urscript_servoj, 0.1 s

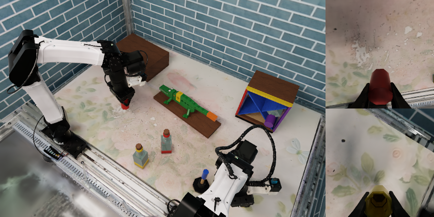R joints -4 61 28 -46 26 52, 170 -388 60, 16 -44 -88, -86 -51 10, 32. L joints -30 88 65 -64 -1 -14, 237 168 115, 6 0 -100, -28 -96 -1, 33. Camera -164 -296 817, 51 35 -78, 57 -82 0
servoj([-0.0615, 1.0569, 0.4891, -0.7970, 0.4477, 0.9002]) # right
rq_move(167) # right
servoj([-0.5269, 1.5355, 1.1389, -1.1208, -0.0246, -0.2494]) # left
rq_move(166) # left

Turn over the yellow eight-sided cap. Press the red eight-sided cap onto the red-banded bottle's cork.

servoj([-0.2451, 1.2899, 0.7010, -1.1065, 0.1486, 0.4895]) # right
rq_move(214) # right
servoj([-0.7526, 1.6347, 1.4256, -1.3242, -0.0197, -0.2307]) # left
rq_move(214) # left
